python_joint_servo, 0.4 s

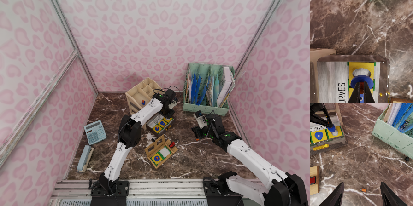R joints 20 63 40 -23 1 -7, 301 -198 152, 67 23 -71, 41 -91 9, 63. L joints -37 136 128 -63 3 4, 423 -28 100, 22 -23 -95, -68 -74 3, 8. Camera -117 55 887, 64 1 -77, 0 -100 -1
right.servo_j([0.356, 1.098, 0.706, -0.395, 0.014, -0.128])
right.gripper.move(0.063)
left.servo_j([-0.647, 2.381, 2.226, -1.095, 0.049, 0.078])
left.gripper.move(0.008)

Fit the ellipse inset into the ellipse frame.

right.gripper.move(0.064)
left.servo_j([-0.647, 2.364, 2.160, -1.021, 0.044, 0.088])
left.gripper.move(0.000)
